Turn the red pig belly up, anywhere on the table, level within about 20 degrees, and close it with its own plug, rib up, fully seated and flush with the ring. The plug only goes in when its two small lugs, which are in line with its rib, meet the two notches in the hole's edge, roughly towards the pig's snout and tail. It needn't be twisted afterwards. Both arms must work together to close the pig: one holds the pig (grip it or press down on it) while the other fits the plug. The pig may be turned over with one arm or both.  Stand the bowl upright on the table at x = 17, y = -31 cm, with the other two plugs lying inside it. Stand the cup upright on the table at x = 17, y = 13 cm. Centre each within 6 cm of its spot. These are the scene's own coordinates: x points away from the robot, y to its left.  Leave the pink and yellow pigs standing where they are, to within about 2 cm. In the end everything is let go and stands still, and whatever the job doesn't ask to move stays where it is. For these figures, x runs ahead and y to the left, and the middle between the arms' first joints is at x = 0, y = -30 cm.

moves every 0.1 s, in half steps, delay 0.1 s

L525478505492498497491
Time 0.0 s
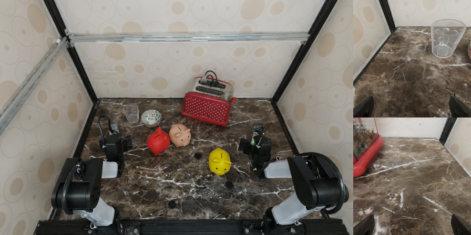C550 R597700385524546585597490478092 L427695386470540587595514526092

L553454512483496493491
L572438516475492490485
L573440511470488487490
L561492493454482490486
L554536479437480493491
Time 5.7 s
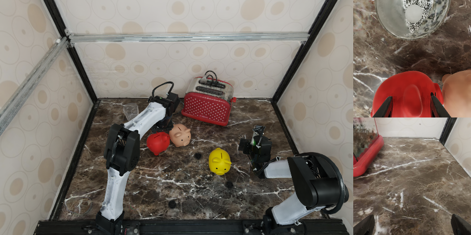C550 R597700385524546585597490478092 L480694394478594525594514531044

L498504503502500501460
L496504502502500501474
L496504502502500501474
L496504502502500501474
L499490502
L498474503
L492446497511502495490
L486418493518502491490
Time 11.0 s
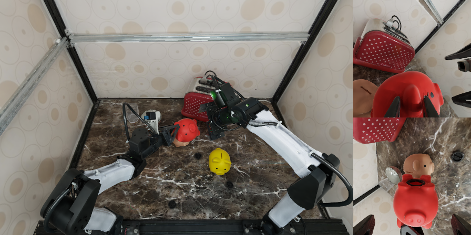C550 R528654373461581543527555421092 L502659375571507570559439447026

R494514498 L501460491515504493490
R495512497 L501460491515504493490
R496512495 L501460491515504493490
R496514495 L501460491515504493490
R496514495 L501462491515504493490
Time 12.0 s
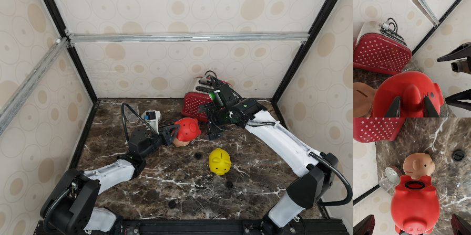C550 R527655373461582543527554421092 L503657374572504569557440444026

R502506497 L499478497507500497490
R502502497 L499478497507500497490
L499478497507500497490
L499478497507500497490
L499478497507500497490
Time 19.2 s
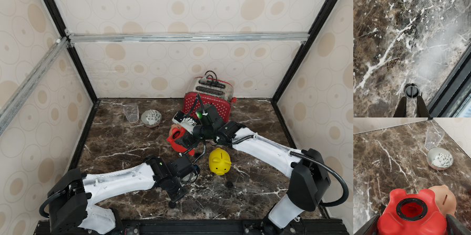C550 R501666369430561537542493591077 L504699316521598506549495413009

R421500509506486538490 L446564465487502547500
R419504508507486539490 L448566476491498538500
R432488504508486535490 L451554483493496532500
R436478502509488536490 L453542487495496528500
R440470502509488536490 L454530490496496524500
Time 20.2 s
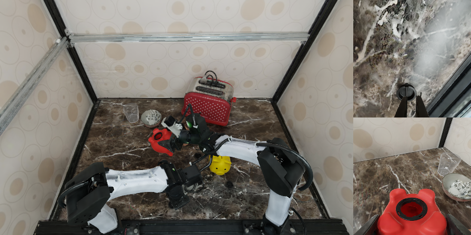C550 R484675373413539532534499594077 L504706313511599502547497412009

R471486492505492518490 L450526488495496525500
R473492493503492517490 L450526488495496525500
R474494492501494516490 L452522489496496524500
R477490491503494514490 L462514491496498519500
R482486490502496511490 L474506492496498512500
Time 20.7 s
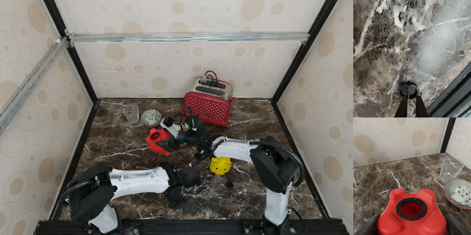C550 R481677373411534530532500595077 L500709312504600501549499413009

R484480491502496511490 L482504495497500508500
R487480491502496511490 L486502495498500506500
R488482492502496508490 L486502495498500506500
R490486490500496507490 L486502495498500506500
R490486490500496507490 L486502495498500506500
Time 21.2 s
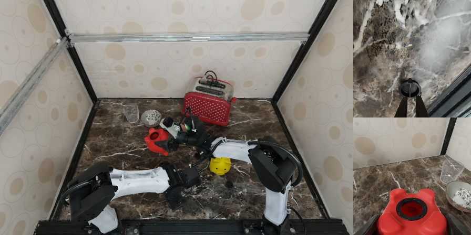C550 R481676373410532530532499595077 L499709312504600501549499413009

R490486490500496507490 L486502495498500506500
R490486490500496507490 L488502496498500506500
R488486492500496507490 L492500497
R488486492500496507490 L494500498
R490488493501496506490
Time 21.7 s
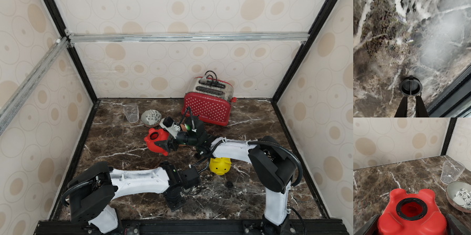C550 R480675373410531530531500595077 L498710311501600501549500413009

R492490494
R492490494
R492490494
R492490494
R492490494
R493492495
R496494499
R497496501
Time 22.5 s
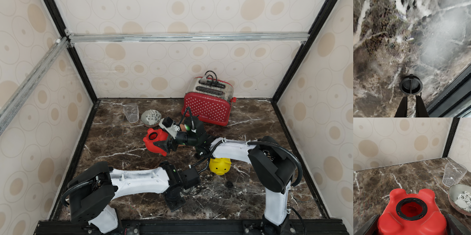C550 R479674372409530529530500595077 L498710311501600500549500413009

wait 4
L500508500
L500516500
L497520501
L499522502
L503520502
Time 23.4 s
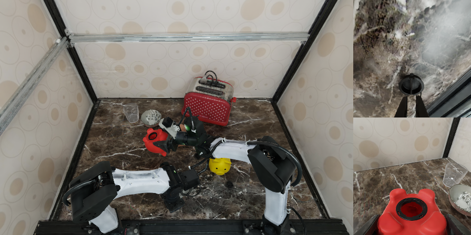C550 R479675372409530529530500595077 L496712310498600499549500413009

L505518503502502497500
L505518503
L507512505
L507506505
L507502505
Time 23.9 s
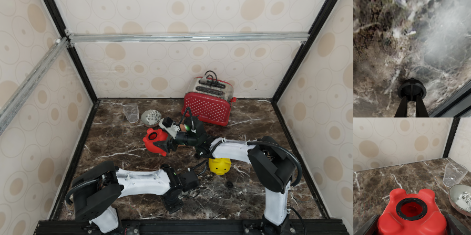C550 R479675372409530529530500595077 L495715310498600499549500413009

L507502505
L505502503
L505502503
L505502503
L505502503
L505502503
L503502502
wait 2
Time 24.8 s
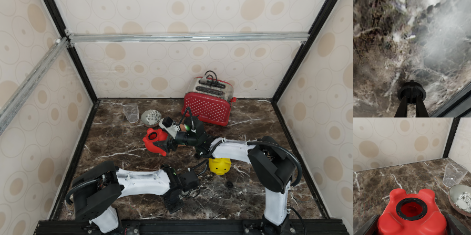C550 R479674372409529529530500595077 L496715311499600500548500413009

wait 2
L502504501
L502506501
L502510501
L502510501
L502512501
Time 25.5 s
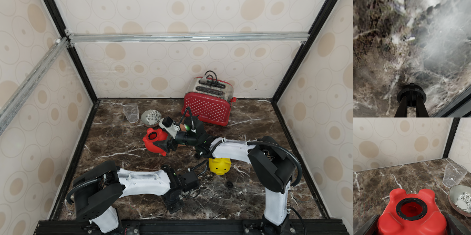C550 R479674372409529529530500595077 L496716311499600500548500412009

L503510502
L503508502
L503504502
L503502499501500498491
L503502499500500500491
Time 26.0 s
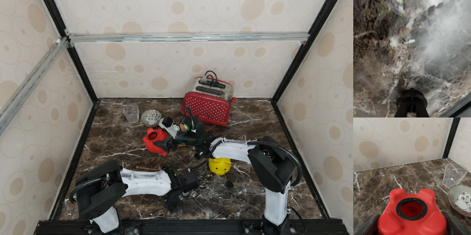C550 R479674372409529529530500595077 L497717311499600500548501412001

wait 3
L509476504502500494500
L516452509505500489500
L510428510504494488500
L504408512504490488500
L472418505495474494500
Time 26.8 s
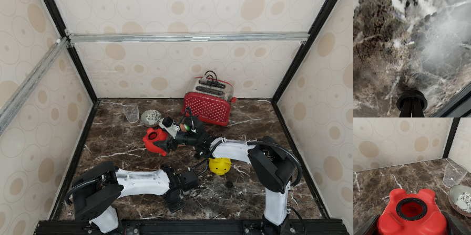C550 R479674372409529529530500595077 L498711312504600502548500412001

L439440497487460501500
L422454493483450503500
L423456488482448502500
L426454488483446500500
L430454488483446500500
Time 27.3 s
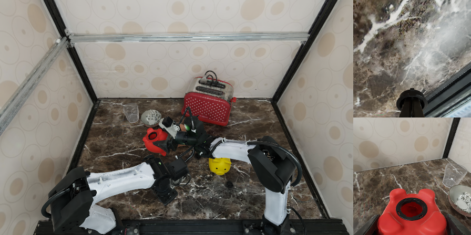C550 R479674372409529529530500595077 L488701315505600499570496429001

L435448492484446499500
L440442495485446494500
L442440496485446494500
L445438496487446494500
L444442493487448494500
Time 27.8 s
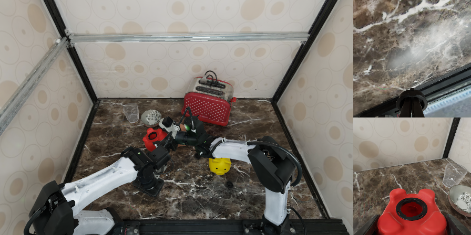C550 R479674372409529529530500595077 L476693317508600495590490458001

L442444489486448495500
R490518483499502502490 L446446494485448494500
R479538466499504502490 L451448498485448494500
R472556449 L459456503483448496500
R473576440498506499490 L465462508481450496500
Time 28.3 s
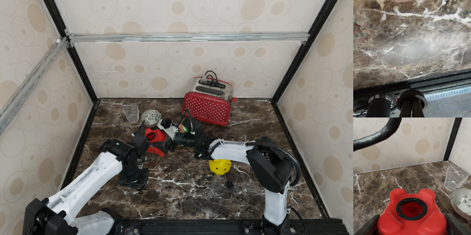C550 R475676368408527528529499596077 L464685320512599492599487492001

R477578445497508501490 L474468516481450496500
R479570454499510502490 L479474524479448495500
R485558465501510503490 L487474530482448495500
R489548473501508503490 L492474536485448494500
R501542488501508503490 L502476550490446493500
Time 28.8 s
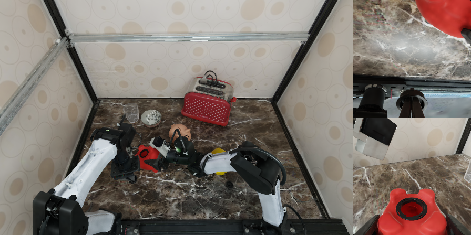C550 R469689356408528527528500596077 L459682328516598486596488525001

R508538498501508503490 L506480562493444493500
R512530504500508500490 L510482567493442493500
R513522502498506499490 L512484574493442493500
R512516501 L514484575493442493500
R513516499 L514484575493440493500
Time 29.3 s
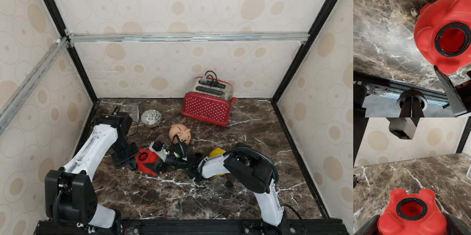C550 R468691356407525528529500596077 L459682341522597486583489555001

R513518499498504496490 L512484574493440493500
R513520499498504496490 L513484572493440493500
R513520499498504496490 L513488570493442493500
R513520499498504496490 L513492565493444493500
R513522499498504496490 L509490543495458494500
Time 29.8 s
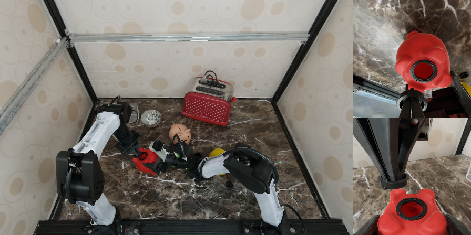C550 R468691356407525528529500596077 L460682355528596489560492579001

R513522499496504495490 L511502522493470495500
R514522497496504495490 L512512508493478495500
R514524497496504495490 L515520503493482495500
R514524497496504495490 L513518499492488497500
R514524497496504495490 L512516496495490497500
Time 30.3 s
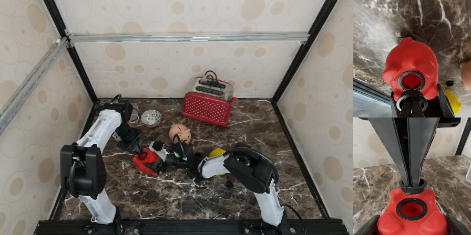C550 R468691356407524528529500596077 L461685359529595490549494587001

R514524497496504495490 L511512498498494496500
R514524497496504495490 L513514495498496496500
R511520498498504496490 L515512493
R506510502 L516512494
R503504502 L516512494
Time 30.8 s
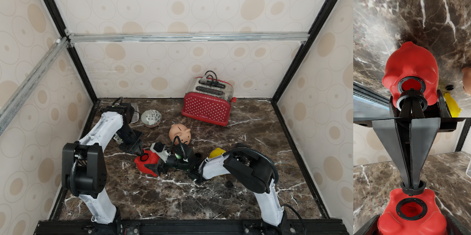C550 R469693355408526529531501595077 L462689358529595490548494588001

R502504501 L513506495
R502504501 L511500495
R500504500 L509496497
R501504498 L509494494
R501504498 L509494494
